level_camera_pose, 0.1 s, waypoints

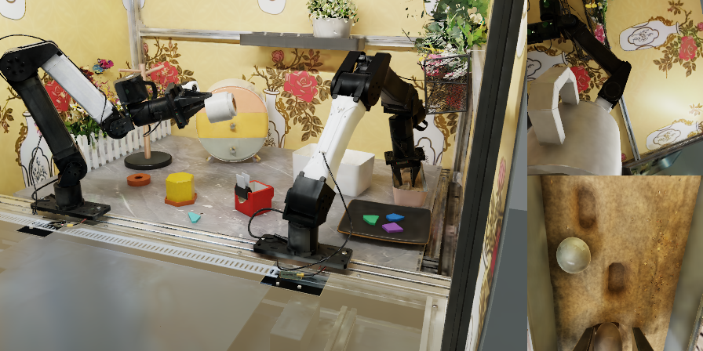R 396 489 1281, 21 98 6, 97 -19 -16, 28. L -137 239 1204, 96 -25 -10, -27 -94 -22, 9. Camera 528, 0 34 94, 100 0 0
R599622570521598506597481484028 L466560551596475490473406478009

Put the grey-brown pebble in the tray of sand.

R599621571521597507597480484028 L466560551596475490474406478000
